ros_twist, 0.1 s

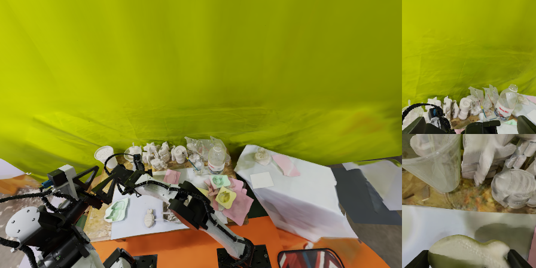R 367 214 86, 65 10 -75, 9 -99 -5, 71. L 214 223 395, 88 -47 1, -46 -86 21, 87. Camera -55 -58 862, 65 -4 -76, -7 -100 -1

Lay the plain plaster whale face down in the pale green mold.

right_twist: {linear: {x: -0.079, y: -0.103, z: 0.110}, angular: {x: 0.86, y: 0.47, z: 0.12}}
right_gripper: {position: 0.065}
left_twist: {linear: {x: -0.018, y: -0.070, z: -0.086}, angular: {x: 0.05, y: -0.05, z: -0.31}}
left_gripper: {position: 0.086}
